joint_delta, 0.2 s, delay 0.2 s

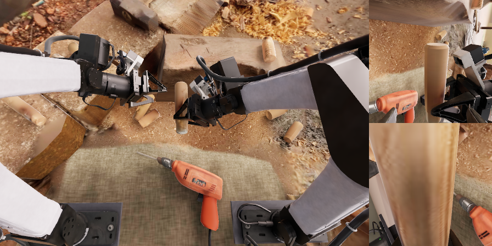R joints 21 112 48 -4 -44 32, 287 -9 225, -1 76 -66, -2 -65 -76, 40. L joints -8 110 55 -13 52 -22, 344 67 269, 12 -81 -57, 0 -57 82, 72. Camera 64 -5 768, 36 -2 -93, -1 -100 2

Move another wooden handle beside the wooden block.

R504479496499479498484 L494488492489523501500
